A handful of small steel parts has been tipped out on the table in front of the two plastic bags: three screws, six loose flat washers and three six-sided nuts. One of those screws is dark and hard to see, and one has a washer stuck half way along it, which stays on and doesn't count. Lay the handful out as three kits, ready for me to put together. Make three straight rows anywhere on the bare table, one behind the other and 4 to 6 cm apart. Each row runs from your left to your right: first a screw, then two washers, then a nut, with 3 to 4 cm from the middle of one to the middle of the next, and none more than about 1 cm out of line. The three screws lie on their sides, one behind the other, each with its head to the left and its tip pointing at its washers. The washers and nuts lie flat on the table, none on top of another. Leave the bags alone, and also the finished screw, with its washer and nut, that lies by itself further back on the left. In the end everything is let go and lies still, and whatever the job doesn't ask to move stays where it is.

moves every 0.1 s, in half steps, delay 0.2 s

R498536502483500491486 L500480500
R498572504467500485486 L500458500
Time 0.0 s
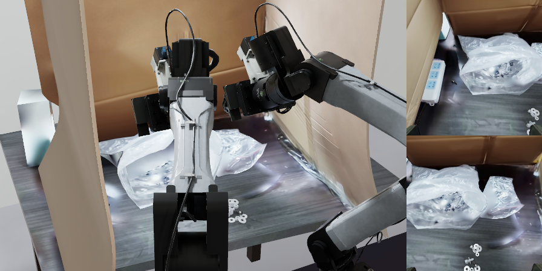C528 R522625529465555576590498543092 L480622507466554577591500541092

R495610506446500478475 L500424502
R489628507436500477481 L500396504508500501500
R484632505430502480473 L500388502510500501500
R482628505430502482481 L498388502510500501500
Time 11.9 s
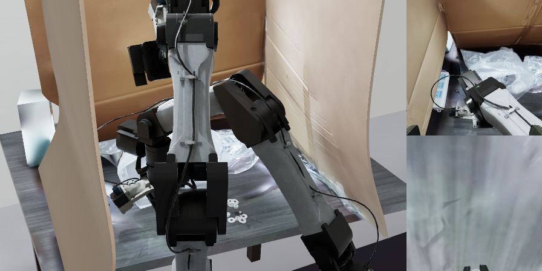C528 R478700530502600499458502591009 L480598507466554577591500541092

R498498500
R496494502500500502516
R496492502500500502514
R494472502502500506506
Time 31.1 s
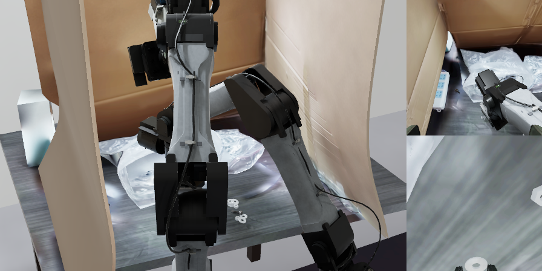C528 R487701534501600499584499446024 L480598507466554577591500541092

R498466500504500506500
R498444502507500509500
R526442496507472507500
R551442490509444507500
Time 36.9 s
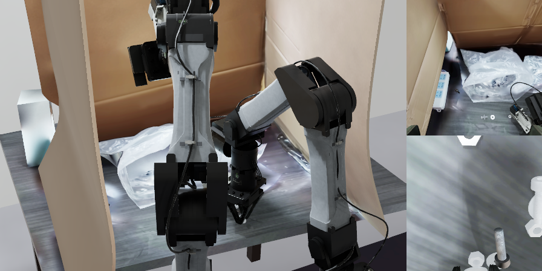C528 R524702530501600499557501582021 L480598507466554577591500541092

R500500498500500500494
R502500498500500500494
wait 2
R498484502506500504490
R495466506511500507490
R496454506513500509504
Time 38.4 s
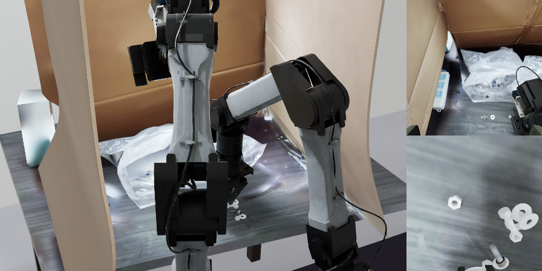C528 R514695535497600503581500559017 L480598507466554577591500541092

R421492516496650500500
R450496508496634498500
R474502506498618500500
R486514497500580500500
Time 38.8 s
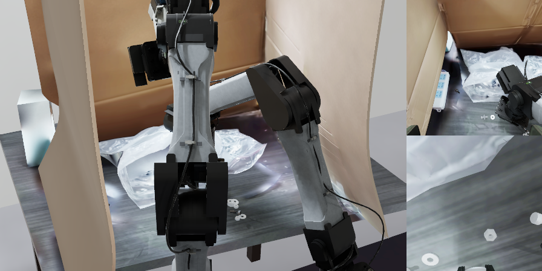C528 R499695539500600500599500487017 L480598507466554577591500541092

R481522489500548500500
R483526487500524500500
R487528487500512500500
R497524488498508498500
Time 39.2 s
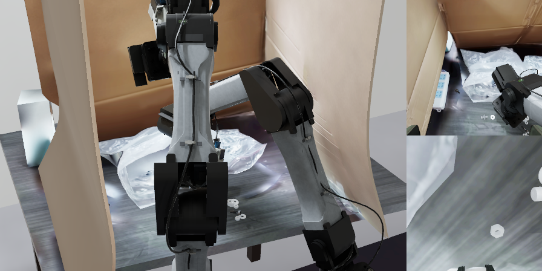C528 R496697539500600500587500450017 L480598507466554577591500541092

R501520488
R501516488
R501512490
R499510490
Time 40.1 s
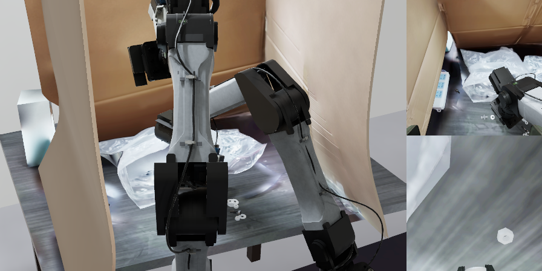C528 R495700538501600500585499447017 L480598507466554577591500541092

hold
hold
hold
hold
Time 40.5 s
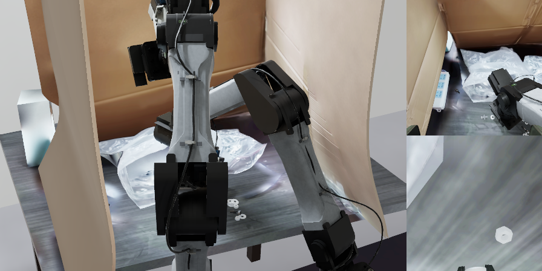C528 R495701538501600499584499446017 L480598507466554577591500541092

R500498500500498500514
R500496502502498502508
R498492502
R498486502502498504500
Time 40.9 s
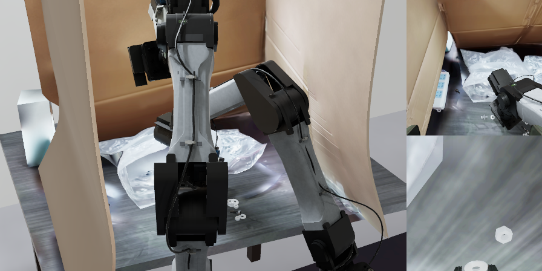C528 R495701538501600499584499446025 L480598507466554577591500541092

R496462504506500505500
R495440506509498509500
R532438493509494509500
R567442483509488507500
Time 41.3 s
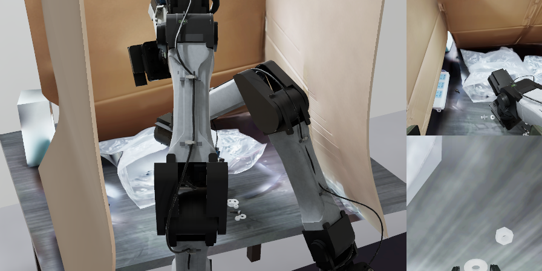C528 R495701537500600499584499446025 L480598507466554577591500541092

R610458465506480504492
R634470465506476504492
R603478480506474502500
R558482501506474504500
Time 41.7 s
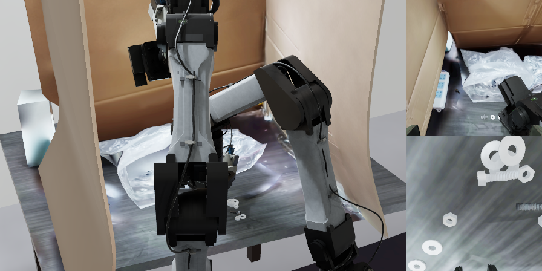C528 R507696531499600500587501450020 L480598507466554577591500541092

R528498520506478504500
R528508522506486502500
R522508520504492502500
R515510513504494502500
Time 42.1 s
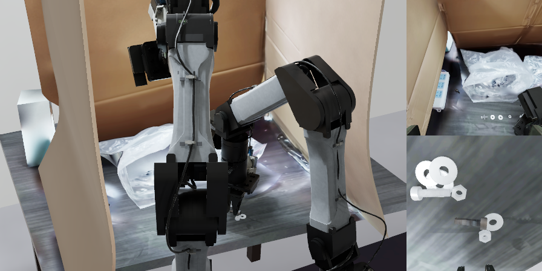C528 R518696529499600501591502458018 L480598507466554577591500541092

R511504511
R511502507
R509498507
R509496509
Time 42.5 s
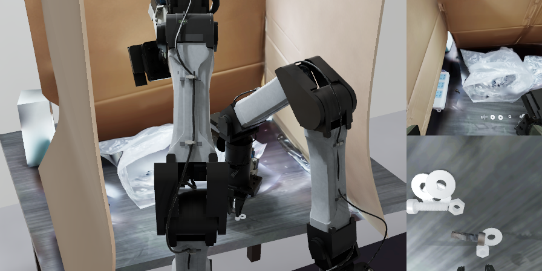C528 R519698530498600502592503461018 L480598507466554577591500541092

R509496507
R509496507
R507496507
R504496504
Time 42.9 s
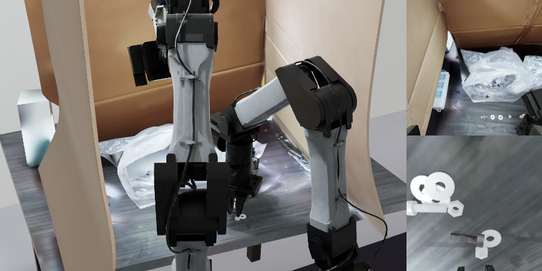C528 R519698531498600502592503461018 L480598507466554577591500541092

R502496504
R500496502
hold
hold
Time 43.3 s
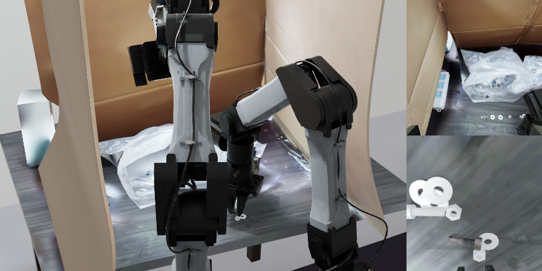C528 R520698531498600502592503462018 L480598507466554577591500541092

hold
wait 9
R504510500496514496500
R506522498494528495500
R506526498494526495500
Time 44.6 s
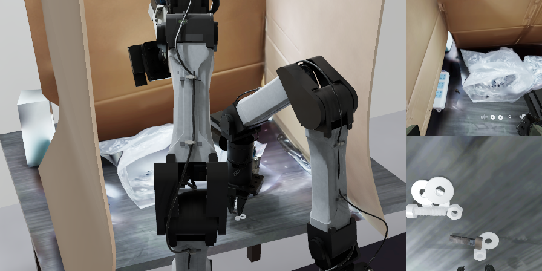C528 R520698531497600503592504461018 L480598507466554577591500541092

R506530498491518493500
R504524498494512495500
R504520500496508496500
R502514502498506496500
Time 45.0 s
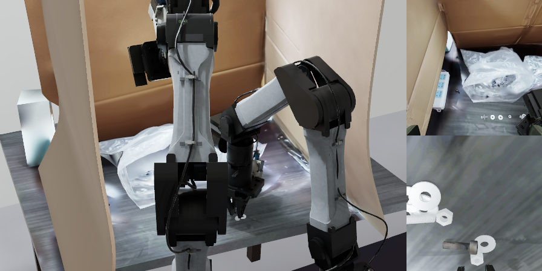C528 R520700531499600501588501453018 L480598507466554577591500541092

R502514502496504496500
R502514502
R502514502
R500508504
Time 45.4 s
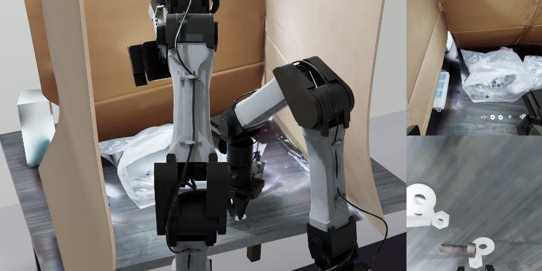C528 R520700531499600501588501452018 L480598507466554577591500541092

R496502504
R496498506
R498498504
hold
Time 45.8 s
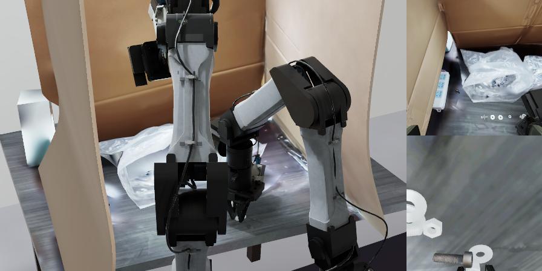C528 R521702530501600498587499451018 L480598507466554577591500541092

hold
hold
R500500500500500500488
R500500500500500500488
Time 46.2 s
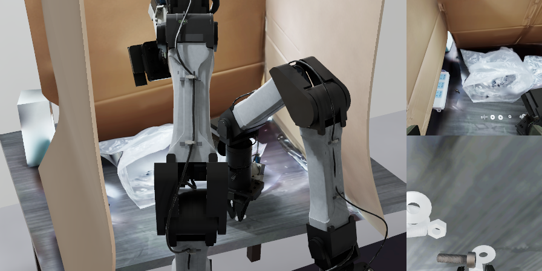C528 R521702531501600499587499451018 L480598507466554577591500541092

hold
hold
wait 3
R496484502506500504491
R495468506511500507491
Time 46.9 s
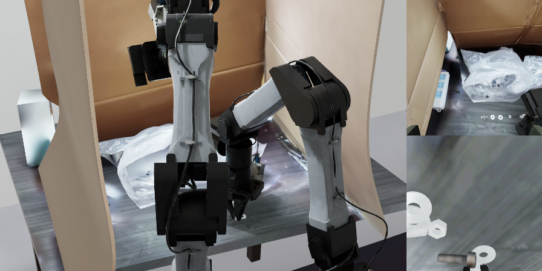C528 R521702531501600499587499451009 L480598507466554577591500541092

R495454506513500509504
R494446504513500511500
R480458504508478505490
R468474499502458500491
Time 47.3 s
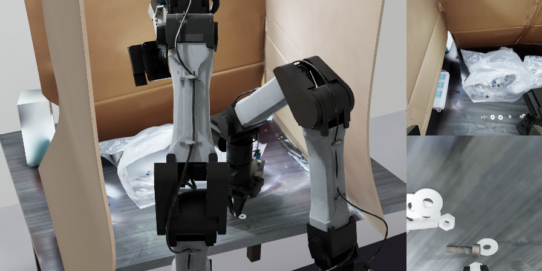C528 R520698532498600503587503451009 L480598507466554577591500541092

R448484500498432496504
R433496493495412492500
R449506490493412493490
R471510492494418495491
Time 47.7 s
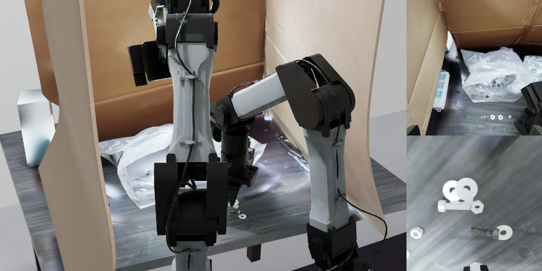C528 R515694534497600503594504467009 L480598507466554577591500541092

R483520487496444496504
R480530482498464498500
R482530477498478500490
R488532479498486500491
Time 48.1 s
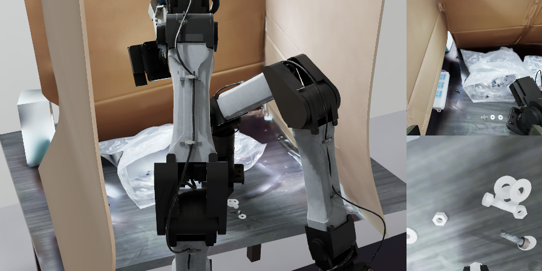C528 R511696533500600500600500499009 L480598507466554577591500541092

R498530476496490498504
R500528476496490496500
R500520478496490496490
R500516478496490498491
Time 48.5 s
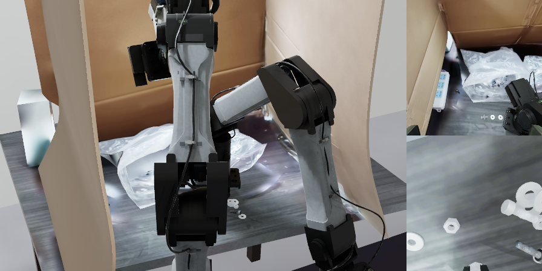C528 R509699533499600501600501503009 L480598507466554577591500541092

R500514480496492498504
R500512480496492498500
R500512480496492498490
R501510484498494498491
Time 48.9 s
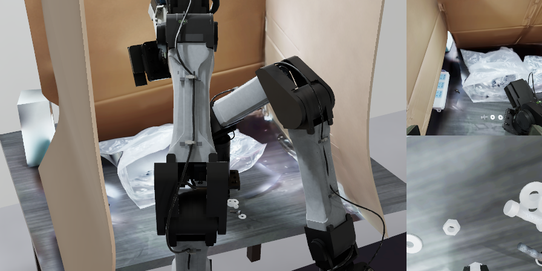C528 R509700533500600500600500504009 L480598507466554577591500541092

R499506490498496500504
R500502494
R500500498500498500490
hold
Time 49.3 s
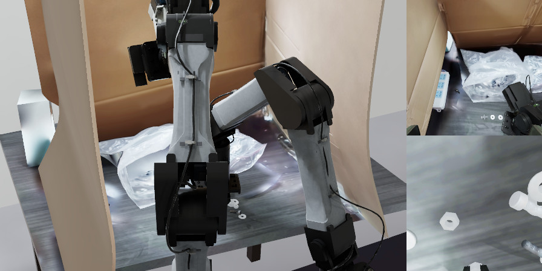C528 R509701531501600499600499506009 L480598507466554577591500541092

R498500498500500500504
hold
R500500500500500500490
hold
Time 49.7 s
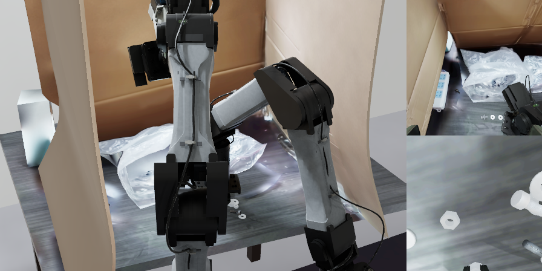C528 R509701531501600499600499507009 L480598507466554577591500541092

R500500500500502500504
R500498500500502502514
R500496500500500502507
R498492502
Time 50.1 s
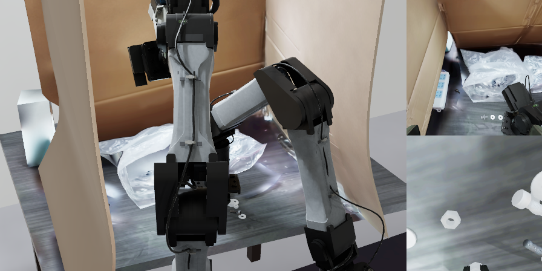C528 R509701531501600499600499507011 L480598507466554577591500541092

R496486504502500504500
R495464506507500507500
R493442509511500511500
R508440523511480509500
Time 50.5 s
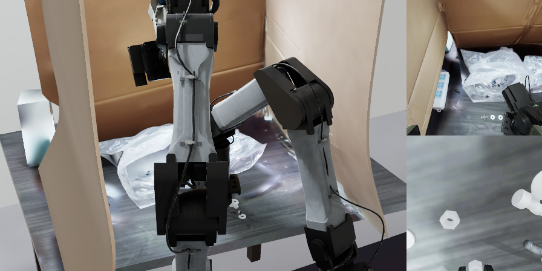C528 R509701530501600499600499507016 L480598507466554577591500541092

R523448538508460505500
R546468552504434500500
R558472570504416500500
R545478561504416500500
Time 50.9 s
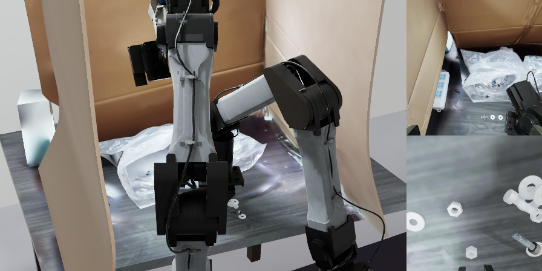C528 R511696533499600502598501518016 L480598507466554577591500541092

R530486544504420500500
R520502528502442500500
R520512526502466500500
R518516521500484500500
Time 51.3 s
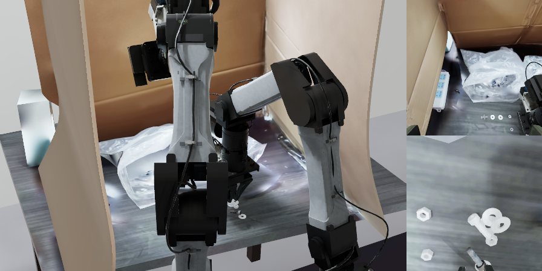C528 R518695540499600502585500553016 L480598507466554577591500541092

R513518515500492500500
R511512507
R510508505
R508504505
